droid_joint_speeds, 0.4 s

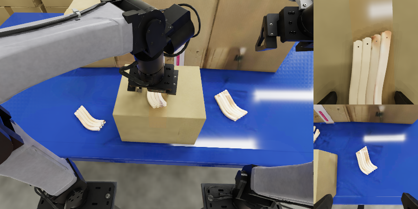R joints -14 76 99 -84 -6 -11, 274 -277 313, 49 -1 -87, -2 -100 0, 92. L joints -47 89 83 -69 -12 -40, 250 16 185, 32 -4 -95, -11 -99 0, 76. Camera -79 1 556, 59 2 -80, 2 -100 -1

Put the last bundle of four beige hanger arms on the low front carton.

[0.00, 0.00, 0.00, 0.00, 0.00, 0.00, 0.00, 0.05, 0.04, 0.45, -0.40, 0.00, 0.01, 0.17]
